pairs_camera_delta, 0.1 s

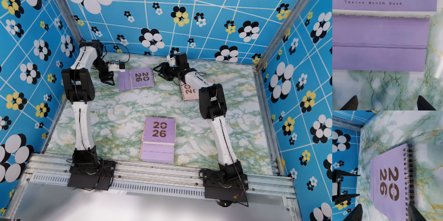R -50 -227 1063, -82 -12 56, 48 37 79, 53. L -313 -182 1055, 24 45 86, 21 84 -50, 70. Camera 883, 3 -50 -87

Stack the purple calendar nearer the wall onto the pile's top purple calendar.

R: position x=+0 y=+0 z=+0 rotation rx=+0.0 ry=+0.1 rz=+0.0 grip=-1 | L: position x=+1 y=-1 z=+0 rotation rx=+0.4 ry=+0.1 rz=+0.3 grip=+1
